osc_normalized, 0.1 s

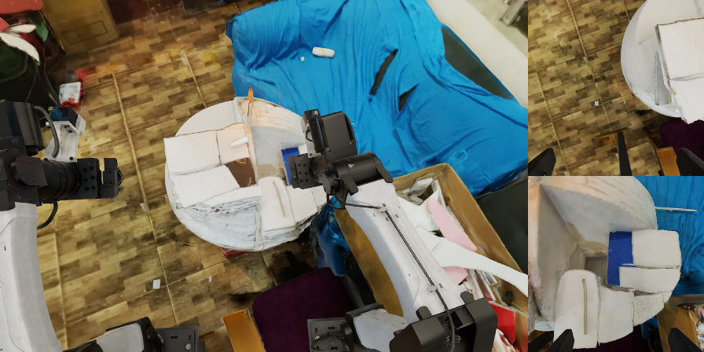R 343 -148 382, 53 11 -84, 17 -98 -2, 74. L 283 274 488, 45 -1 -89, -1 -100 1, 95. Camera -10 -32 1044, 45 -1 -89, -5 -100 -1

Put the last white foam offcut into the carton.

[0.091, 0.148, 0.012, 0.009, 0.013, 0.104, -0.55, 0.000, 0.000, 0.000, 0.000, 0.000, 0.000, -1.00]
